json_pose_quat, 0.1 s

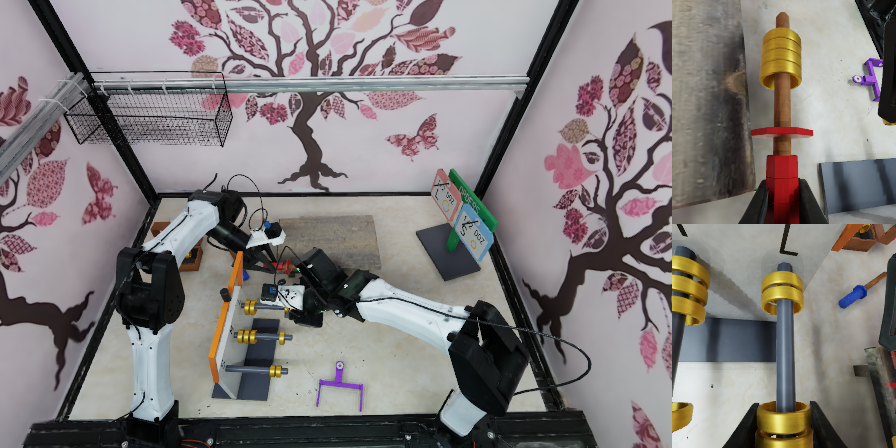R 248 45 139, 20 62 -76, 98 -7 20, 36. L 371 101 133, -23 -70 -68, -97 13 20, 20. Camera -124 -51 889, 64 -2 -77, -2 -100 0
{"right": {"position": [0.248, 0.045, 0.139], "rotation": [0.157, -0.663, -0.663, -0.310], "gripper": 0.036}, "left": {"position": [0.371, 0.101, 0.133], "rotation": [0.354, 0.634, -0.662, 0.187], "gripper": 0.020}}

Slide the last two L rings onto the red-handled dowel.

{"right": {"position": [0.248, 0.045, 0.141], "rotation": [0.159, -0.660, -0.664, -0.312], "gripper": 0.030}, "left": {"position": [0.370, 0.101, 0.133], "gripper": 0.000}}
